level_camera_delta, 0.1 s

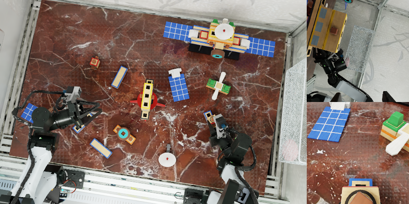R 240 1316 151, -34 48 81, 92 0 38, 31. L -196 1123 176, 95 5 30, -6 -95 32, 39. Camera 1361, 0 98 17, 100 0 0

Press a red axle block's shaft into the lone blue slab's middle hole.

R500500500500500500469 L500500500500500500499
